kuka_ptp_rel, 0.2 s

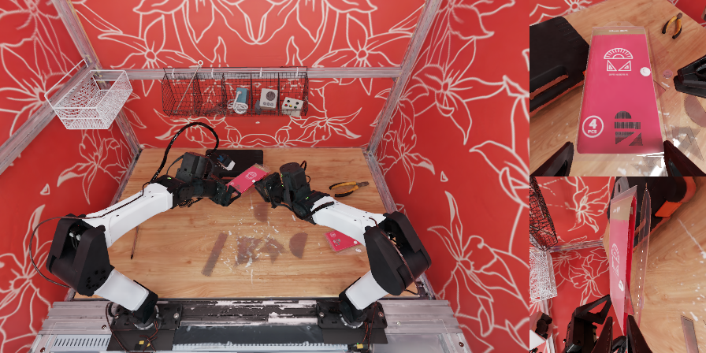R joints 34 86 53 7 -13 86, 349 -29 195, 61 68 -41, -31 -28 -91, 14. L joints -28 86 64 -23 15 4, 345 69 179, 49 -56 -67, -66 -74 14, 80. Camera -197 -51 848, 67 0 -74, -1 -100 0

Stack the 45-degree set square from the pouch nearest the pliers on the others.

R: PTP_REL {A1 0.27, A2 0.63, A3 -0.13, A4 0.81, A5 0.21, A6 0.08}
R: GRIP(13.6)
L: PTP_REL {A1 0.00, A2 0.00, A3 0.06, A4 0.00, A5 0.00, A6 0.00}
L: GRIP(38.8)
